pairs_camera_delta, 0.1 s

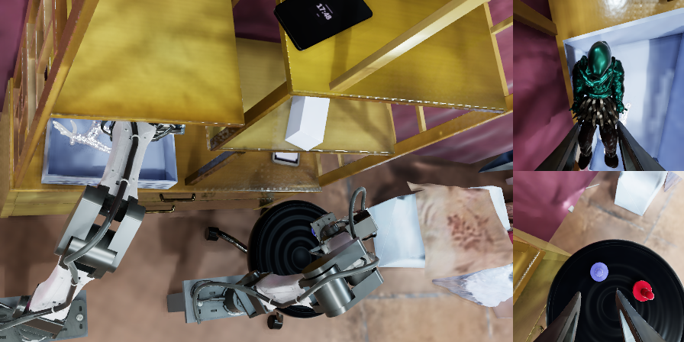R 187 159 1465, 0 -3 100, 50 87 2, 44. L -281 -105 1185, -28 0 96, -11 99 -4, 47. Camera 1217, 46 -25 -85

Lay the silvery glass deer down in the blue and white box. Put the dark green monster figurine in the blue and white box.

R: position x=-2 y=+2 z=+29 rotation rx=-1.0 ry=-1.6 rz=-0.1 grip=-1 | L: position x=-18 y=+19 z=+31 rotation rx=-3.0 ry=-0.9 rz=-0.2 grip=-6
